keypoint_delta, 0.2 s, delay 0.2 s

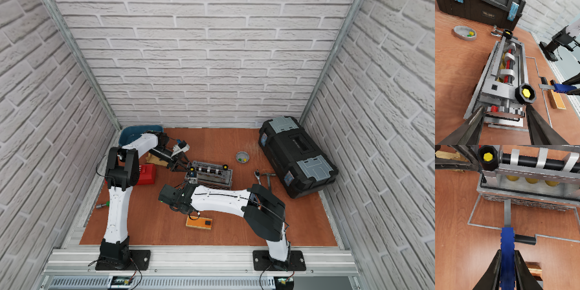R -97 784 348, 2 85 53, 100 0 -4, 19. L -144 795 516, 86 44 -26, -10 -37 -93, 52. Camera 886, 0 77 64, 100 -1 0

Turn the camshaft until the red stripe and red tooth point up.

R500500500519500499481500501 L500500500500501504499498496
